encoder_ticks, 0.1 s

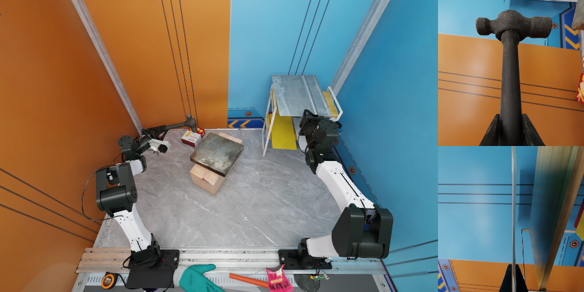R joints -3 83 65 21 2 90, 481 -332 380, 100 -8 5, 4 -1 -100, 2. L joints 16 113 64 64 61 71, 501 296 270, 69 -71 13, 2 -16 -99, 21. Camera -108 28 879, 63 1 -77, 0 -100 -1
2014,2995,2786,2284,2071,3070,2,2234,3331,2780,2776,2741,2851,21

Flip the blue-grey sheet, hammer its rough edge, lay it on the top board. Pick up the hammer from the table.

1986,3025,2799,2320,2096,3069,0,2234,3331,2780,2776,2741,2851,0
